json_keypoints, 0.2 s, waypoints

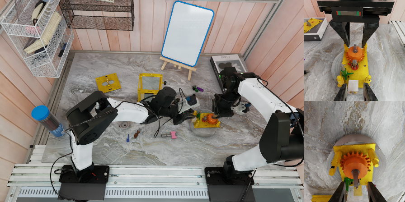R 249 -263 114, 0 10 -100, -100 2 1, 30. L 239 -153 129, 11 -91 -41, -99 -11 -1, 23. Camera -151 41 839, 54 -2 -84, 1 -100 2
{"right": {"points": [249.8, -274.6, 233.2, 274.0, -263.3, 113.7, 224.5, -262.5, 114.0]}, "left": {"points": [226.3, -43.9, 178.2, 217.7, -155.0, 128.8, 260.4, -150.2, 129.1]}}

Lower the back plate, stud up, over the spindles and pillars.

{"right": {"points": [252.3, -278.5, 258.7, 276.6, -266.8, 139.1, 226.9, -266.3, 139.4]}, "left": {"points": [226.3, -43.9, 178.0, 216.7, -155.1, 128.7, 260.2, -150.4, 129.0]}}
